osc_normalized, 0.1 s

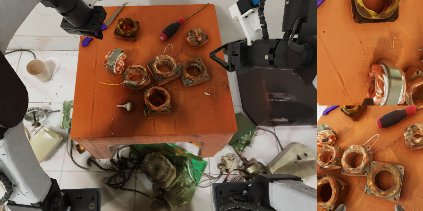R 329 -162 168, 50 55 -67, 47 -82 -33, 47. L 431 144 115, 14 -26 -95, -31 -93 21, 0. Camera 23 8 615, 37 -3 -93, -4 -100 2

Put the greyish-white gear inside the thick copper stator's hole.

[-0.031, 0.082, -0.025, -0.068, -0.016, 0.090, 0.10, 0.000, 0.000, 0.000, 0.000, 0.000, 0.000, 1.00]
